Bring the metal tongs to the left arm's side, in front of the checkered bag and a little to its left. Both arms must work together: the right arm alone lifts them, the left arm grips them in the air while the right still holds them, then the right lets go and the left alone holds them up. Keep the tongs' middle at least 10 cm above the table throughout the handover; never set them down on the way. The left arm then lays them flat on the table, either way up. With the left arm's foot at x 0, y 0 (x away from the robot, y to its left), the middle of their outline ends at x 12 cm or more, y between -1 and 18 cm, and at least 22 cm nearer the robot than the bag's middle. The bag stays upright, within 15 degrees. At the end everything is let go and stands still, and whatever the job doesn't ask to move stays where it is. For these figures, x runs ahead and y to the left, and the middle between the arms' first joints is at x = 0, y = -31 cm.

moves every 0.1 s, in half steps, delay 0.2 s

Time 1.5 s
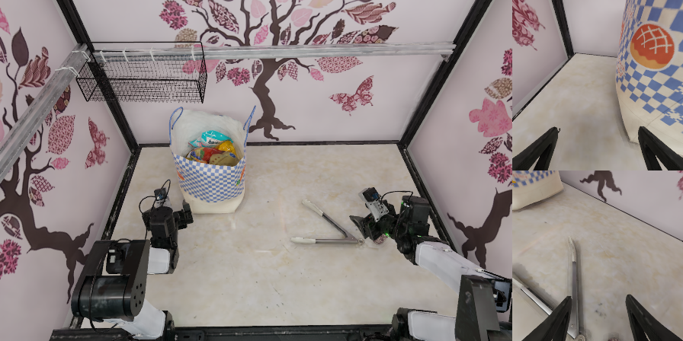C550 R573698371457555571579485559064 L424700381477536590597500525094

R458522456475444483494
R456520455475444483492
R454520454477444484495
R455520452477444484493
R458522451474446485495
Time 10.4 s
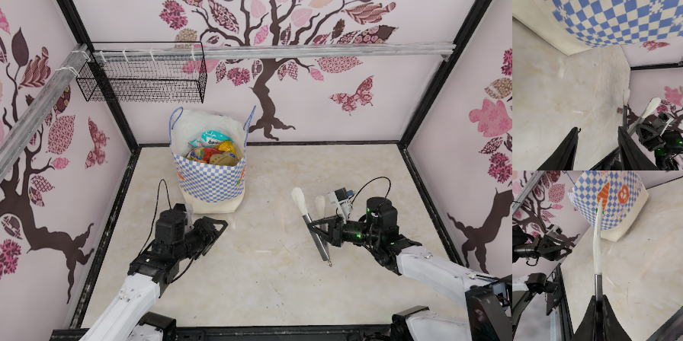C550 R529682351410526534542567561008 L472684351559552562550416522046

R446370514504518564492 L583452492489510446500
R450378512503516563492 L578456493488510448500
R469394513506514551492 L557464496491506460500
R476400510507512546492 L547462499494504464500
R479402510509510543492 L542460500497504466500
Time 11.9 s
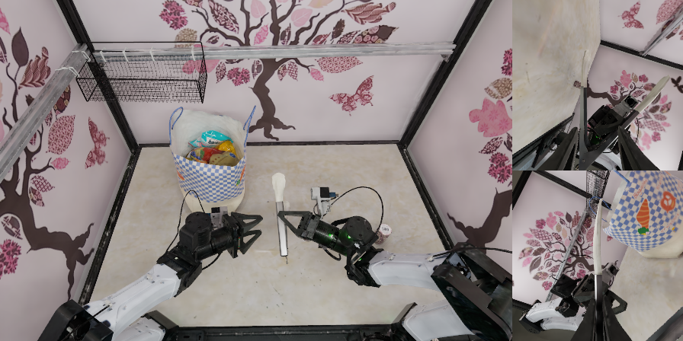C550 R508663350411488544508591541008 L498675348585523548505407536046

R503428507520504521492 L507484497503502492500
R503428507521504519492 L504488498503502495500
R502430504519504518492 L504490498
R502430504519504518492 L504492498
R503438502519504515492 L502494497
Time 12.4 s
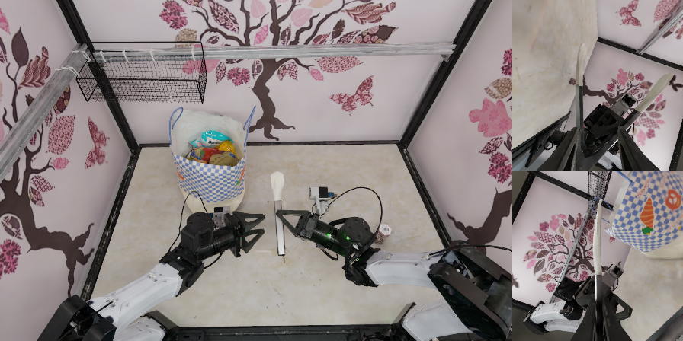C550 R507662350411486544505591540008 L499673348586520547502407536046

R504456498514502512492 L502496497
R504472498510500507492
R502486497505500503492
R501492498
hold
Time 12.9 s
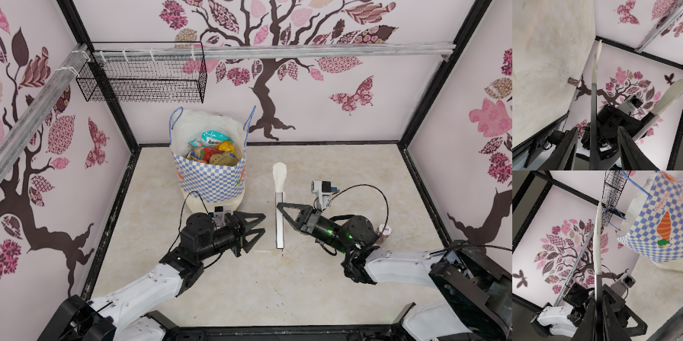C550 R507654351413476544500588547008 L499672348587518547501406535046

hold
hold
L511506508
L524512514
L536514522500500497500
L535502527
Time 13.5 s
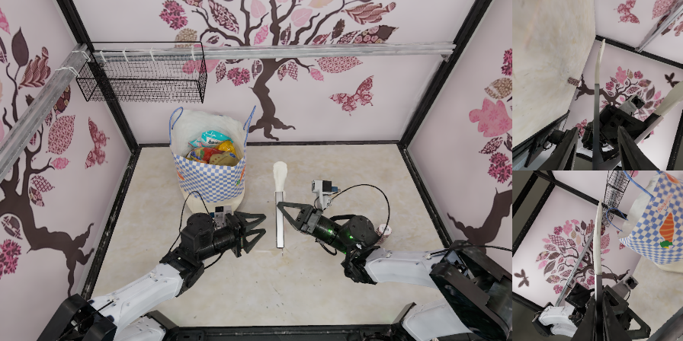C550 R507653351414475544499588548008 L500673348587519546501406535046

L532484532507496493500
L523468530510496492500
L520464531510494492500
L518470527509494494500
L519476525508494496500
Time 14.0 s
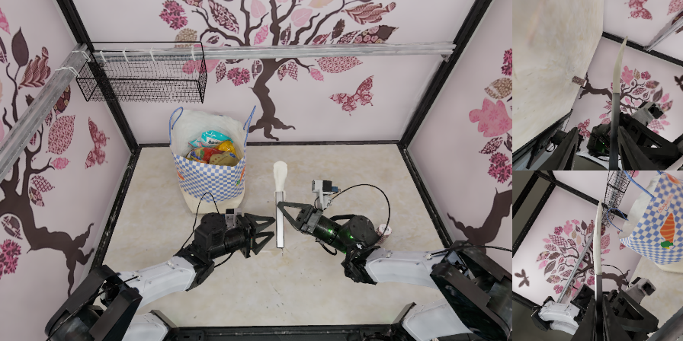C550 R507653351414475544499588548008 L506679350588521543503408538046

L517482524505496496500
L516480526505496496500
L519480525505496496500
L514478522505494496500
L509480518505494496500
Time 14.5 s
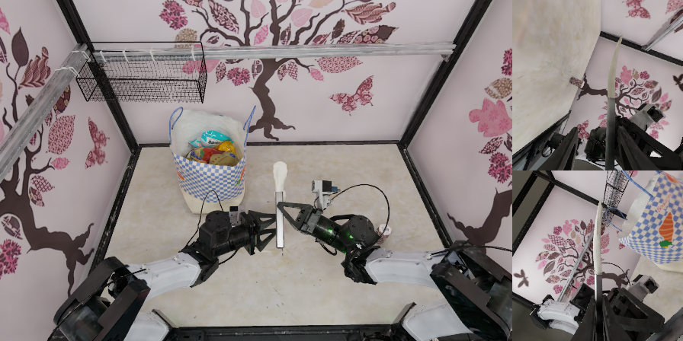C550 R507654351413476544499588547008 L509678351588519543502407537046

L505480518505494496500
L505480518505494496500
L503482517504496498500
L503482517504496498500
L502486514
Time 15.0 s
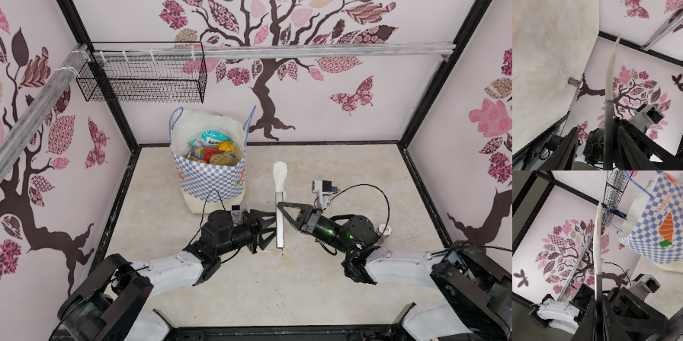C550 R507654351413476544499588547008 L510678352588518544501407537046

L500494510
L499500504
hold
hold
hold
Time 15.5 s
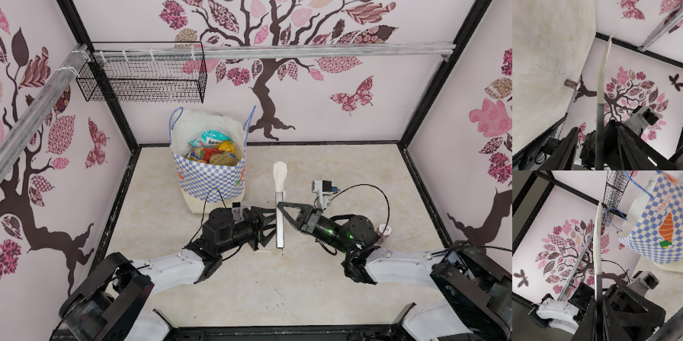C550 R507654351413476544499588547008 L511676354588517545500406535046

L500498500500500500460
L500500500500500500460
L500500500500500500475
L500500500500500500492
L500500500500500500492
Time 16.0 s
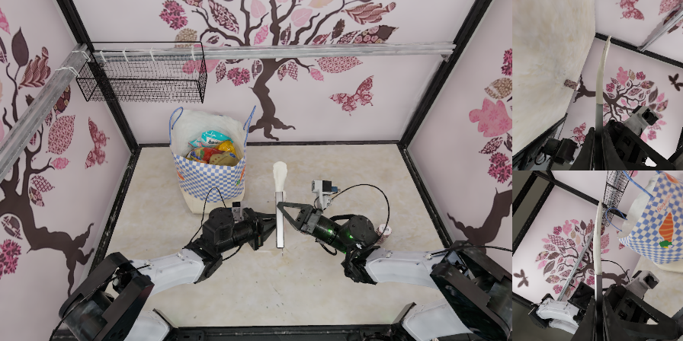C550 R507654351413476544499588547008 L511676354588517545500406535008

L500500500500500500492
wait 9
R500500500500500500538
R500500500500500500538
R500500500500500500528
hold
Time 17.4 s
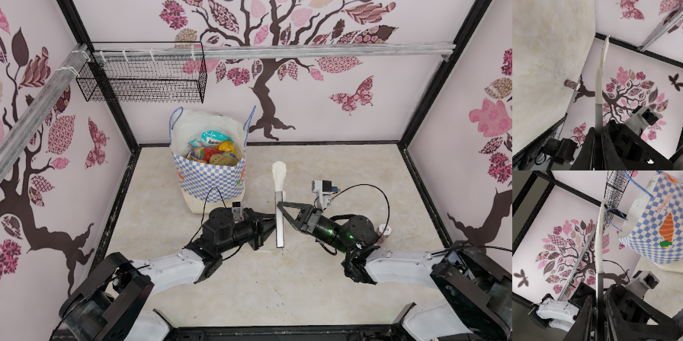C550 R507653351413476544499588548031 L511676354588517545500406535008

R500506500
R500506500
R500506500
R511508495 L478496490502502504492
R522512489 L453496480503502509492
R536516479 L426496473507504522492
R547524474 L410504464509506533492
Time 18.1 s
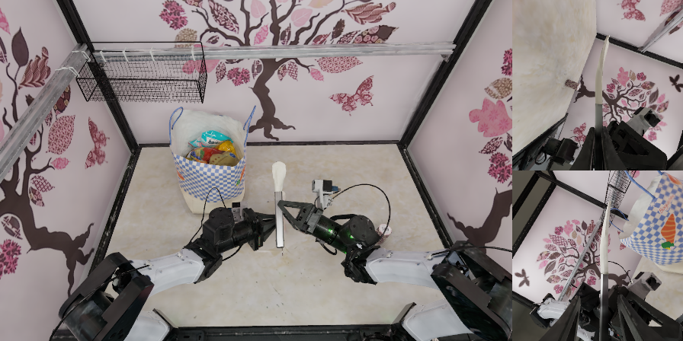C550 R508652350414475544499588548045 L510676354587518546501407536008

R540524477 L426520463505508535492
R539524479 L428544460500512542492
R539526476496496499500 L424554459497514547492
R538528477494496498500 L430544464497512542492
R533524477494496498500 L429530465501514540492
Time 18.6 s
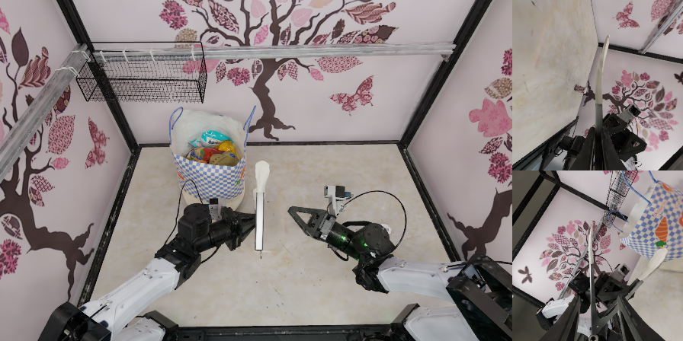C550 R515654347414474544499587550045 L494673351583528549514405529008

R529520479493496500500 L427526464504518539492
R524522483493496500500 L432526468504516537492
R514524490491498499500 L432530465504518537492
R505522493491498499500 L431532462504520539492
R502520494491498499500 L435526467503518534492
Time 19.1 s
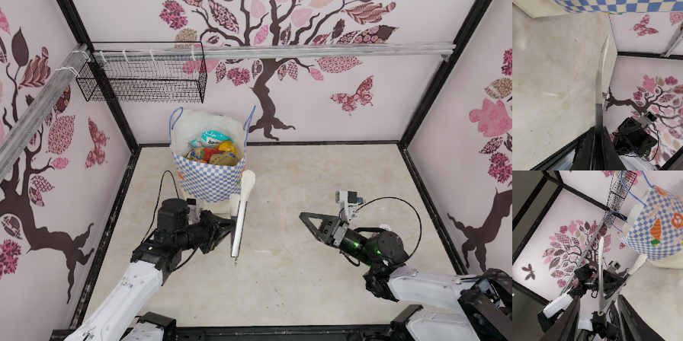C550 R522655344414473544499586551045 L478677350574546549537411527008

R503520495491498499500 L432526468505518535492
R503520495491498499500 L434528466506520536492
R502520497491498499500 L441528469504518532492
R502516497493498500500 L440532471503520534492
R501508498 L433534473502520536492
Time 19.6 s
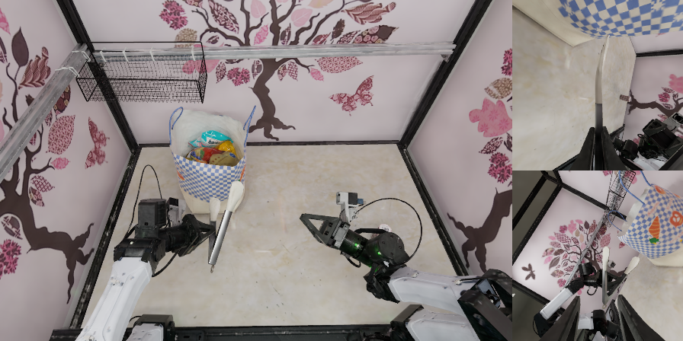C550 R522656343414474543499587550045 L463681348563561549558422523008

R500506500 L438530477502516533492
R500504503 L436532477505516535492
R500504503 L434536479505516538492
R500504503 L438534484504514532492
R499504502 L437536485503514534492
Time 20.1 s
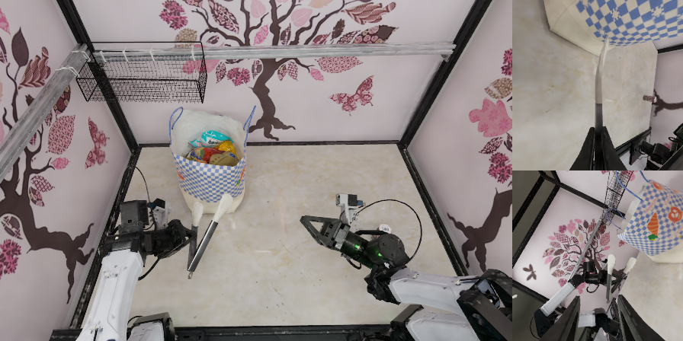C550 R522657342413474543498588548045 L449687347551571549574435517008

L433538488504514537492
L440534488504514532492
L438540488503514534492
L435544491504514537492
L442544492504512532492
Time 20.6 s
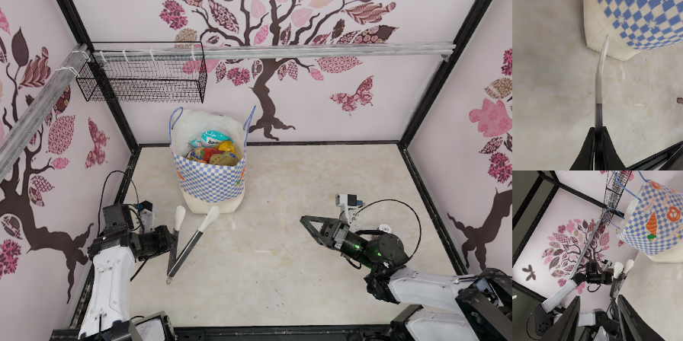C550 R522657343413475543498588547045 L435693347535579550588453512008

L441554490503512534492
L437560493504512537492
L444556493503510531492
L446556497504510532492
L452550498505510531492
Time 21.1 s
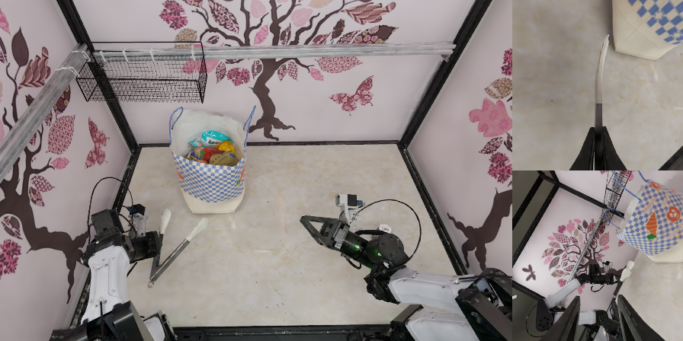C550 R522657343413475543498588547045 L421700347519583552596474507008

L457550499505508528492
L462544498503508524492
L472538498503506517492
L480534498502504511492
L489532495501504506492
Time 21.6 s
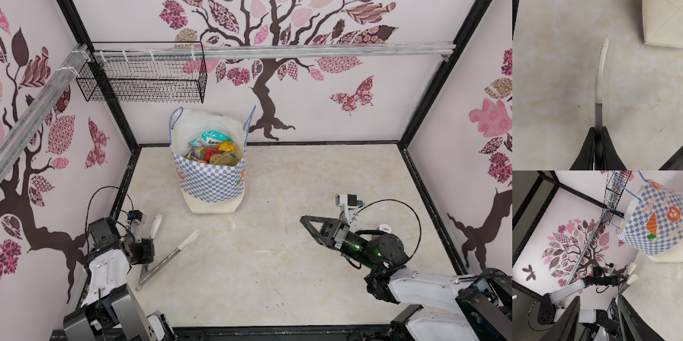C550 R522657343413475543498588547045 L412708348506584554600492503008

L493530493
L496528492
L498528489
L501530488497502498492
L505528486
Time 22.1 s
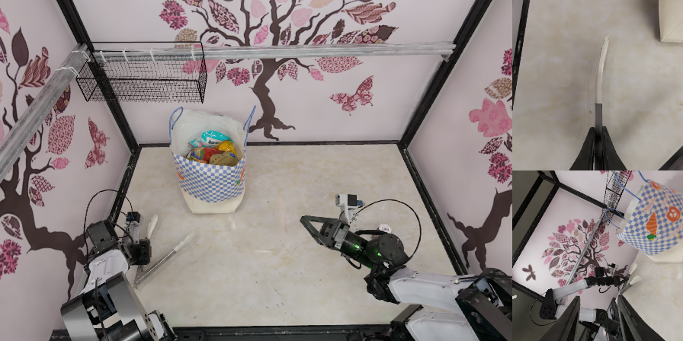C550 R522657343413475543498588547045 L408712350501583556600497502008

L507522486
L510518485
L510516485
L513518485496502495492
L513518482496502495492
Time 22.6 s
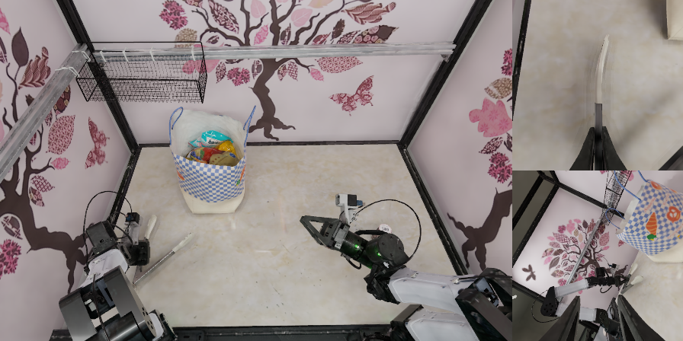C550 R522657343413475543498588547045 L406713350500583556600499502008

L513516485496502495492
L508508491
L507502497
L507502497
L506502499
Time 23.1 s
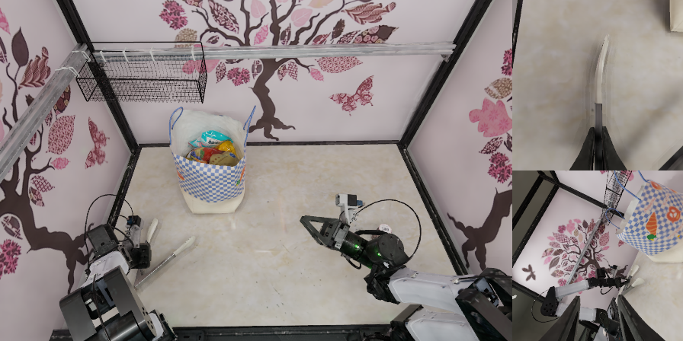C550 R522657343413475543498588547045 L407715348501584555600498501008

L506502499
hold
hold
hold
L501506498
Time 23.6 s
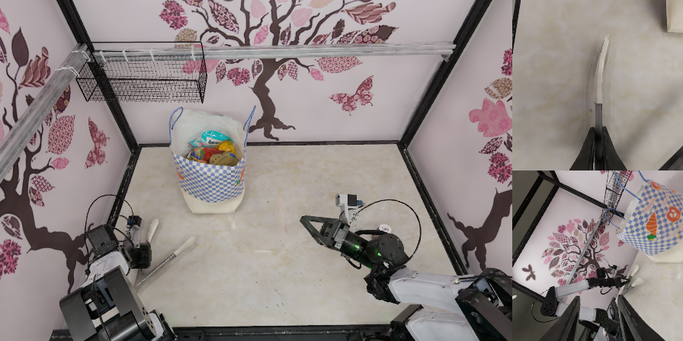C550 R522657343413475543498588547045 L408715348502583555600497501008

L501512498
L501514498
L498514503
L494510508
L494508508
L495512504
L496516499
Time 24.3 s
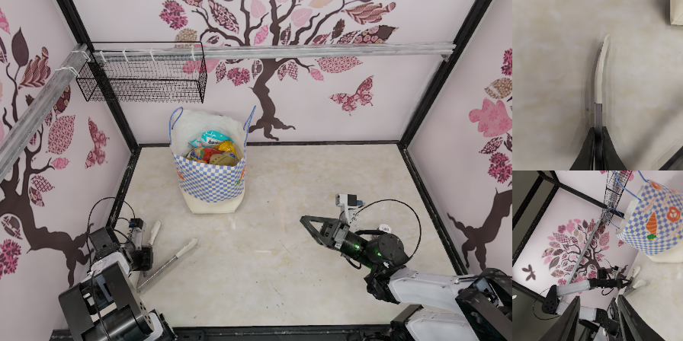C550 R522657343413475543498588547045 L408718348504584554600495500008

L497516498
L500500500500500500492
L500500500500500500492
hold
hold
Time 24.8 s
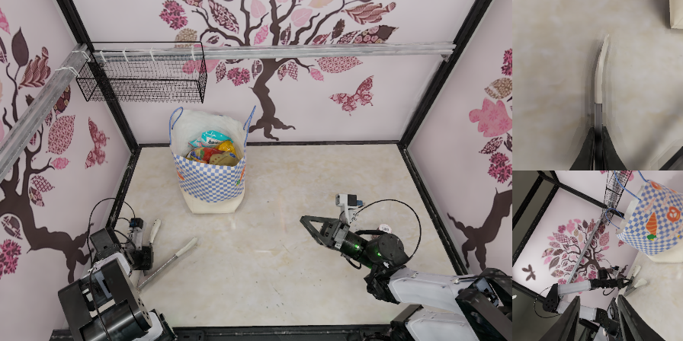C550 R522657343413475543498588547045 L408719349504582557600496499008

L501500498500500500532
L500500500500500500532
L498500499500500500524
hold
hold
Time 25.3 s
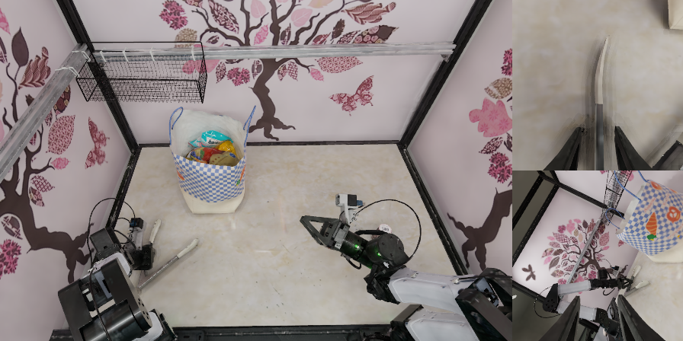C550 R522657343413475543498588547045 L408719349504582557600496499039

hold
L500486490
L498472482
L498440472
L497414469
L498408474
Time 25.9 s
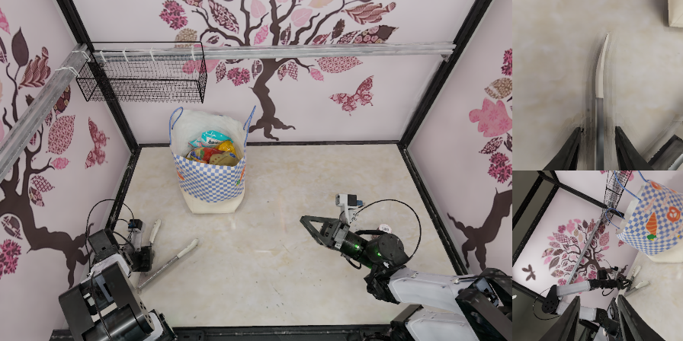C550 R522657343413475543498588547045 L408717347504583556600495500039

L502418480
L510444482493504495500
L512460486493504495500
L508472491
L504478498
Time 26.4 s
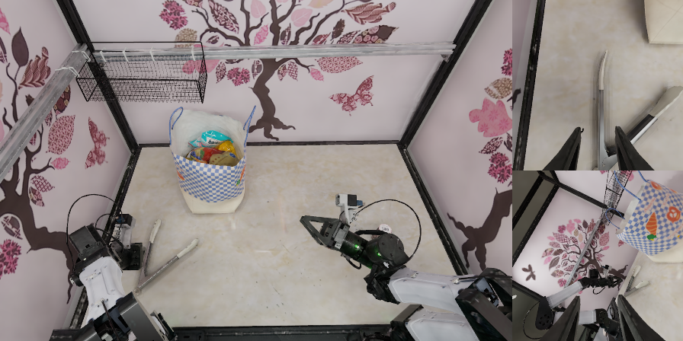C550 R522657343413475543498588547045 L407703343503582557600497500039

L502482501
L497482505
L494480508505500503500
L493478510505500503500
L494480508505500503500
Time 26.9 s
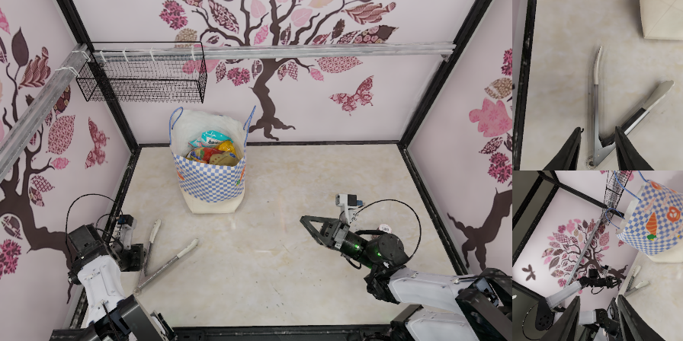C550 R522657343413475543498588547045 L408702342505584555600494500039

L495488507
hold
hold
hold
hold
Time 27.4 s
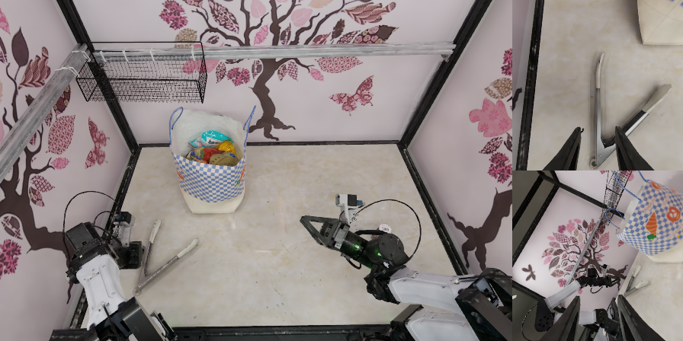C550 R522657343413475543498588547045 L408700343504582557600496499039

hold
hold
hold
hold
hold
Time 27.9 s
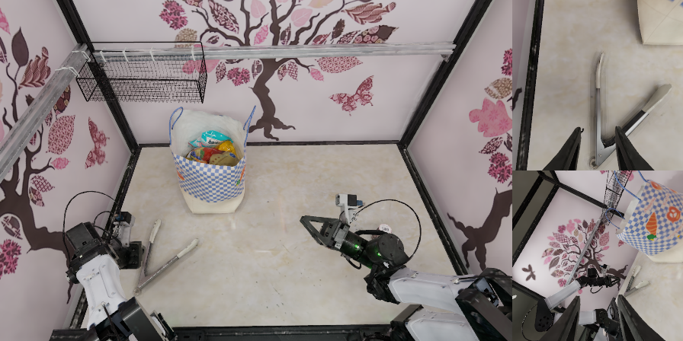C550 R522657343413475543498588547045 L408700343504582557600496499039

hold
hold
hold
hold
hold
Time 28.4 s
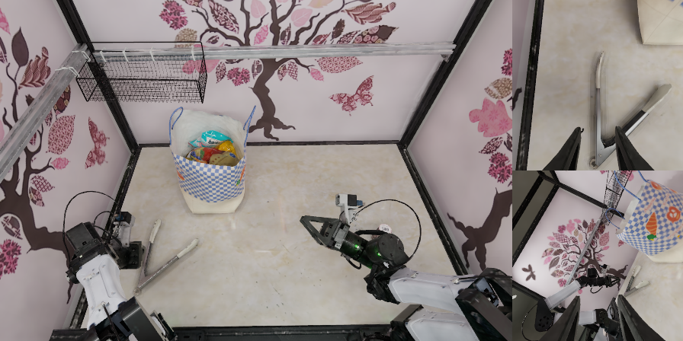C550 R522657343413475543498588547045 L408700343504582557600496499040

done
